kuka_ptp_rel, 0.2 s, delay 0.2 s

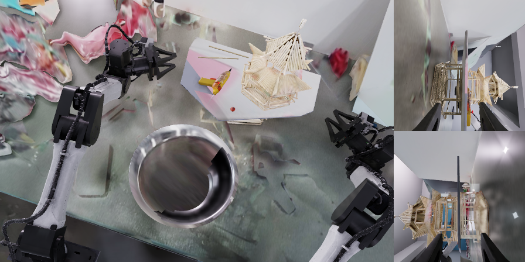R joints -25 158 115 43 -74 90, 617 -389 98, 65 76 0, -1 0 -100, 46. L joints 4 160 119 39 60 -89, 657 175 93, 55 -83 -2, 2 -1 100, 47. Camera -4 6 859, 49 2 -87, 26 -96 12

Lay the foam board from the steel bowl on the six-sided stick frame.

END
